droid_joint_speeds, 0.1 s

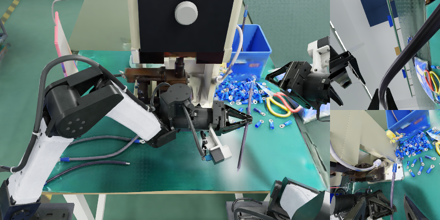R joints -27 48 58 -61 -42 9, 226 -295 269, 72 40 -57, -5 -79 -61, 54. L joints -61 128 69 63 36 106, 197 -238 172, -11 -99 7, 31 -10 -95, 8. Camera -252 -15 708, 67 -2 -74, -2 -100 2

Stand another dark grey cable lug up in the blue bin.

[0.09, 0.08, -0.05, 0.11, 0.06, 0.11, 0.41, 0.01, 0.20, 0.14, 0.30, 0.05, 0.02, 1.00]
